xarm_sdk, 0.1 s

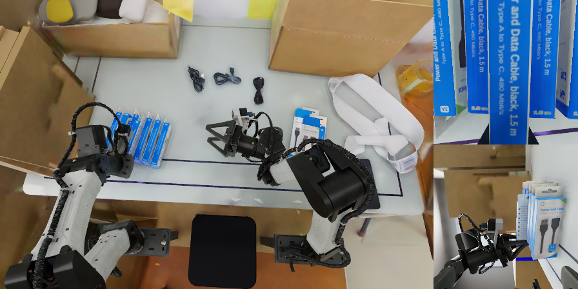R 315 50 126, 26 97 -2, -2 -1 -100, 94. L 235 318 68, 33 1 -94, -19 -98 -8, 22. Camera 45 20 817, 33 1 -94, 5 -100 0
right.set_servo_cartesian([315.3, 50.4, 126.5, -91.1, 1.1, -15.2])
right.set_gripper_position(850)
left.set_servo_cartesian([234.5, 317.9, 68.4, -175.2, -18.9, -12.5])
left.set_gripper_position(196)

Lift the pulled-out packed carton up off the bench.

left.set_servo_cartesian([227.8, 314.5, 106.4, -176.2, -18.3, -12.0])
left.set_gripper_position(173)
